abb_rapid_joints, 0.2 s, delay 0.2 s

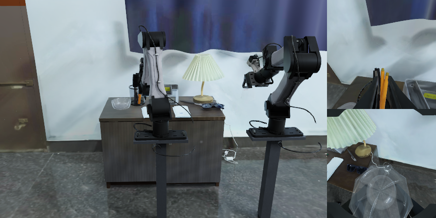R joints -7 49 25 -14 -17 -13, 285 -207 313, 78 21 -59, 26 -97 -1, 60. L joints 11 111 32 80 1 4, 452 317 321, 99 17 0, 16 -98 -8, 23. Camera -1026 257 691, 94 -4 -35, -4 -100 -1
T_ROB_R: MoveAbsJ [-6.7,49.2,25.4,-14.2,-17.2,-12.9], vmax, fine, tool0;
T_ROB_R: g_MoveTo 59.7;
T_ROB_L: MoveAbsJ [11.4,111.0,31.6,80.2,1.3,3.6], vmax, fine, tool0;
T_ROB_L: g_MoveTo 22.9;

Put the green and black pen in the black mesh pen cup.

T_ROB_R: g_MoveTo 48.9;
T_ROB_L: MoveAbsJ [6.8,82.0,25.4,45.7,-2.0,1.3], vmax, fine, tool0;
T_ROB_L: g_MoveTo 23.4;
